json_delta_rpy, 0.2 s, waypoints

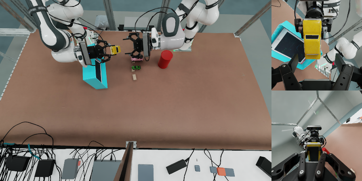R 393 -111 389, -15 99 0, 70 11 -71, 48. L 361 -49 384, -5 -97 -22, -71 -12 70, 80. Camera 840 28 931, -32 0 -95, -2 100 1

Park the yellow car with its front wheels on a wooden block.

{"right": {"position": {"x": -0.3, "y": -0.1, "z": -0.4}, "rotation": {"roll": 0.0, "pitch": -0.1, "yaw": 0.2}, "grip": 0.08}, "left": {"position": {"x": 8.6, "y": -38.6, "z": -14.2}, "rotation": {"roll": -0.9, "pitch": 0.4, "yaw": 0.3}, "grip": 0.90}}
